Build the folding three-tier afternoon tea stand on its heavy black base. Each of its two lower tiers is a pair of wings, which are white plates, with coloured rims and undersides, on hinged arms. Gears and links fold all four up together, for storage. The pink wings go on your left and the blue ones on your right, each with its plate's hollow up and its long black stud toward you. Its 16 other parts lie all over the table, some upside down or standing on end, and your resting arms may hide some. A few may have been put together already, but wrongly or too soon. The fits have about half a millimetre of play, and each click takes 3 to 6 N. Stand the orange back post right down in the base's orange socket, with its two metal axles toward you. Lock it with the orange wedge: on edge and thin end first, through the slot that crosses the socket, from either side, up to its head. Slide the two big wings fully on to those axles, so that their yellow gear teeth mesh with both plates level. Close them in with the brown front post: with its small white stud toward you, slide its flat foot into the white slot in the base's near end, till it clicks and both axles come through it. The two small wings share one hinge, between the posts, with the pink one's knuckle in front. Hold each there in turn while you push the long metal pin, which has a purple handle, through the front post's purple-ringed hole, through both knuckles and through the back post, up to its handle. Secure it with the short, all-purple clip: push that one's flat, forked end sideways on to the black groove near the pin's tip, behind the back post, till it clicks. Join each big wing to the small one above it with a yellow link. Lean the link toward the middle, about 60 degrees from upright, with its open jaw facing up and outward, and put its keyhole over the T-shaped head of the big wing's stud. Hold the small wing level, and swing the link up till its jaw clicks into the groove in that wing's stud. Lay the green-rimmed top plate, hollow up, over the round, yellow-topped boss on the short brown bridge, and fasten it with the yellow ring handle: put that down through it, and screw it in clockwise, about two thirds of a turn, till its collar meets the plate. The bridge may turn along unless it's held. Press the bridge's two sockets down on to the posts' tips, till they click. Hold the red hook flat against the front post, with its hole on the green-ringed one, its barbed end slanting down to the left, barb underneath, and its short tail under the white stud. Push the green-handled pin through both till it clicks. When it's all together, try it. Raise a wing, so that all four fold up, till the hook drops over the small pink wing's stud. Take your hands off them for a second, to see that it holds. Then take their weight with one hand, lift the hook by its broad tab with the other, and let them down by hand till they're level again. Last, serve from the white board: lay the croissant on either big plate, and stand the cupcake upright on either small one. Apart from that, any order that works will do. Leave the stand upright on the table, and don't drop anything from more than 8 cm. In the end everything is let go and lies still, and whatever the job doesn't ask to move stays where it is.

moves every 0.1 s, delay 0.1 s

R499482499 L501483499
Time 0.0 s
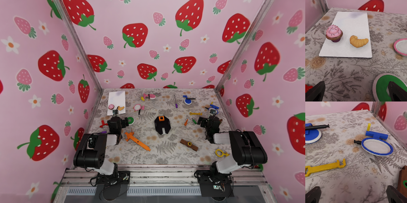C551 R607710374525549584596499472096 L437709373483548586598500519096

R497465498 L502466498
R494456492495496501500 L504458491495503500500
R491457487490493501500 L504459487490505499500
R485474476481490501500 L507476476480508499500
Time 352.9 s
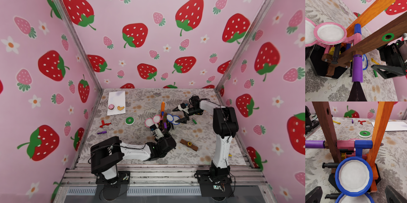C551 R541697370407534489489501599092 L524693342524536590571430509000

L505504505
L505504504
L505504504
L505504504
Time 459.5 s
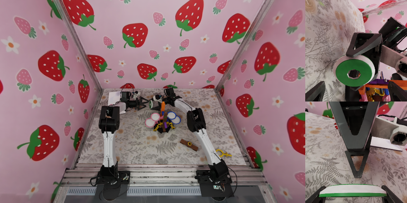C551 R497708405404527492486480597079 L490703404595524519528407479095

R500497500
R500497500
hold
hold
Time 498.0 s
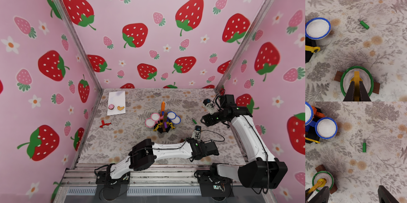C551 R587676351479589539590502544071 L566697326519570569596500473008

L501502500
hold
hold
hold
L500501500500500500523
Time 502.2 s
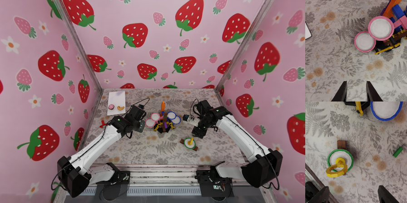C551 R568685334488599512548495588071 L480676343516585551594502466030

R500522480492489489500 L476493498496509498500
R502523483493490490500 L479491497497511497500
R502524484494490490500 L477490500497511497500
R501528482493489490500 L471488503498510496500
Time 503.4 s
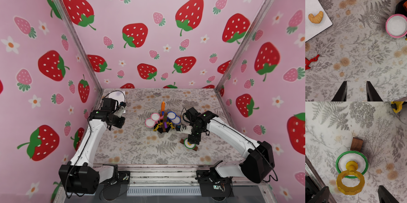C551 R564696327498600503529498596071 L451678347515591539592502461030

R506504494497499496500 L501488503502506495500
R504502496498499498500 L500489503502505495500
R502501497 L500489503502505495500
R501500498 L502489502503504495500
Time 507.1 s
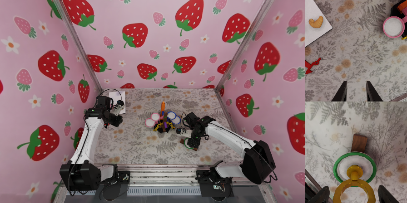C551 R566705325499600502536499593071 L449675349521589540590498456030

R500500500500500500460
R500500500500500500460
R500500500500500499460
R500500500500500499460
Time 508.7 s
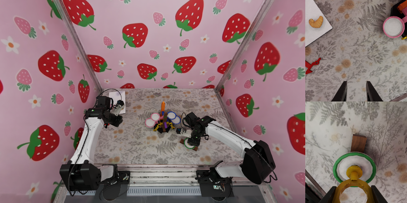C551 R566705325499600502539499592049 L449675349521589540590498456030

R501505500499562502490
R501505500499571502490
R501505500498576502490
R501505500498578502490
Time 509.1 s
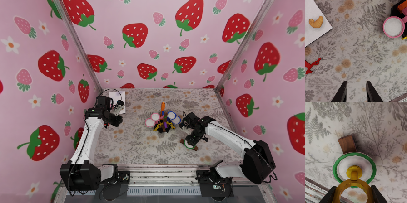C551 R565705325499600501581500559049 L449675349521589540590498456030

R501505500498580502490
R500505500498580502490
R500505499498580502490
R500505499498580502490
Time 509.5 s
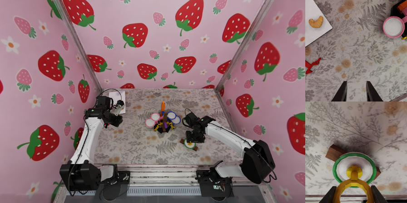C551 R565705326498600501599502487049 L449675349521589540590498456030

R501505499498580502490
R501505499498580502490
R501505498498581502490
R501505498498581502490
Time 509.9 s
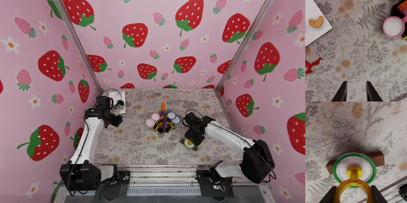C551 R565706326497600501563503422049 L449675349521589540590498456030

R501505498498559501490
R502505498498536500490
R502504498499518500490
R502504497499509499490
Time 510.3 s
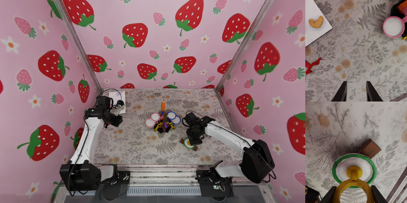C551 R565706326497600502513502401049 L449675349521589540590498456030

R502504497499504499490
R502504498
R502504497
R502504498
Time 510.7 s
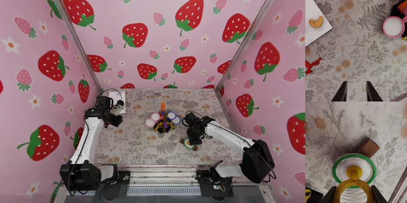C551 R565706326497600502507502400049 L449675349521589540590498456030

R502504497
R501504498
R502504498
R502504498
R502504498
R501502498498500498518
R500500499496500497518
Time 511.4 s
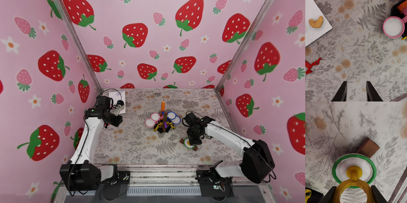C551 R565706326497600502506502400050 L449675349521589540590498456030

R500500500496500497516
R499496501
R498491503
R498490504
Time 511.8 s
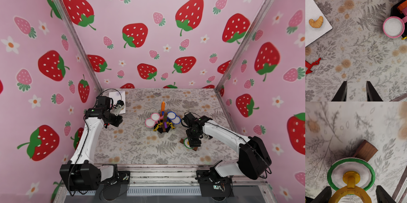C551 R566709326500600498505498400065 L449675349521589540590498456030

R498490504
R498490504
R498492503
R500495501
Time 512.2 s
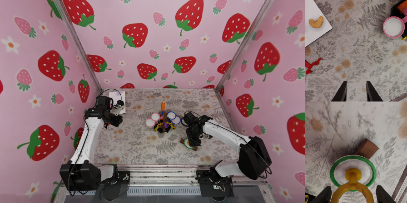C551 R565707326499600499505499400065 L449675349521589540590498456030

R501497500
R501498500
hold
hold
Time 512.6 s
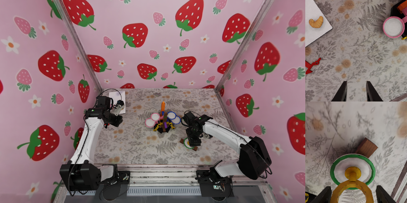C551 R565706326499600498505498400065 L449675349521589540590498456030

hold
hold
hold
hold
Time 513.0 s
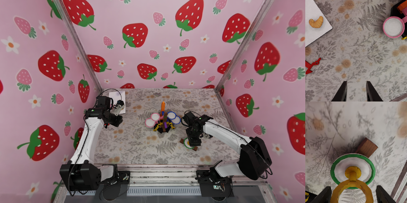C551 R565706326499600498506499400065 L449675349521589540590498456030

R500500501501477500500
R500500501501455500500
R500500501501436500500
R500501501501427499500
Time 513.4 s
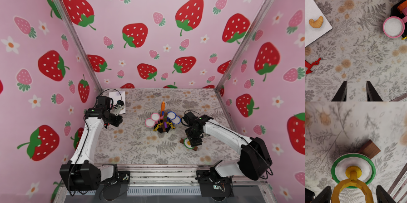C551 R565706326499600499528499404065 L449675349521589540590498456030

R500501500501422499500
R500501500500420499500
R500501500500419499500
R500502500500419499500
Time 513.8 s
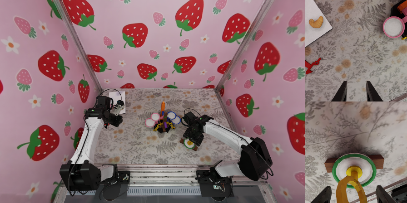C551 R565706326500600499585500447065 L449675349521589540590498456030

R500502500500418500500
R499502500500418500500
R499502500500418500500
R499502500500418500500
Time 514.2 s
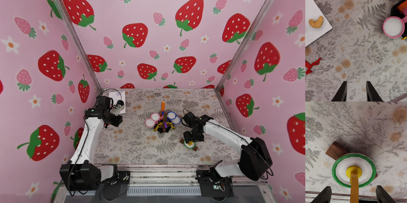C551 R565706326501600499597500523065 L449675349521589540590498456030

R499502500500418500500
R499502500500418500500
R499502500500418500500
R498502499499418501500
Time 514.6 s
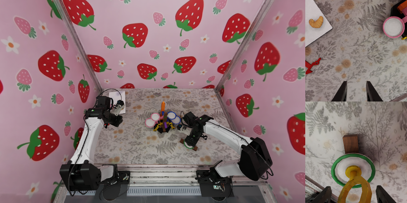C551 R565706326502600500553499585065 L449675349521589540590498456030

R498502499499441501500
R498502499499463502500
R498502499499481502500
R497502499499491502500
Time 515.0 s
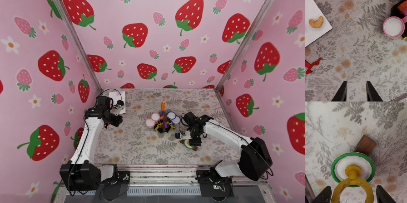C551 R566706326503600501499499600065 L449675349521589540590498456030

R497502499499496502500
R497502499
R497502499
R497502498
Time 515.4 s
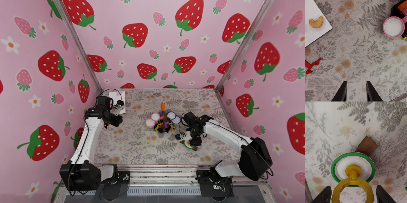C551 R566706326503600501493499600065 L449675349521589540590498456030

R498502498
R498502498
R499502498
R500502498
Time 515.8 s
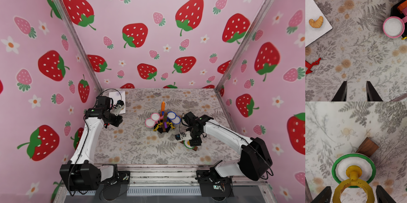C551 R565706326501600500493500600066 L449675349521589540590498456030

R501502499
R501501499
hold
hold
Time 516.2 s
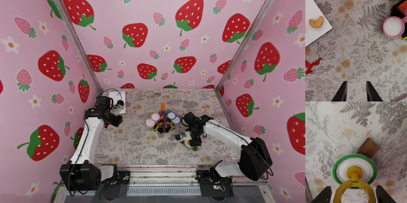C551 R565706326501600500493500600066 L449675349521589540590498456030

R501500500500500500460
R501500500500500500460
R500500500500500500460
R500500499500500499460
